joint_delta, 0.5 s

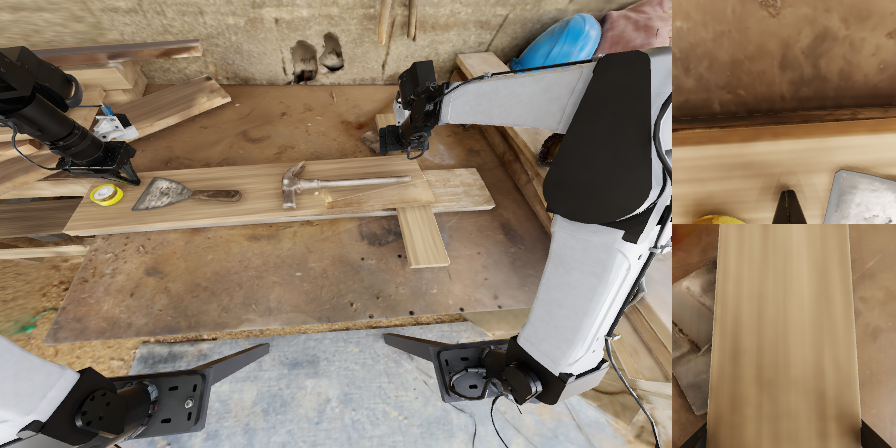R joints 10 132 99 -28 11 7, 551 -239 35, 51 -9 -85, -2 -100 9, 80. L joints 15 127 106 -66 1 17, 428 425 70, 6 1 -100, -3 -100 -1, 0. Camera 103 -7 451, 44 -7 -90, -8 -100 4

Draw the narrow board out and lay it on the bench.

R464477480513519428459 L503532487505496502500
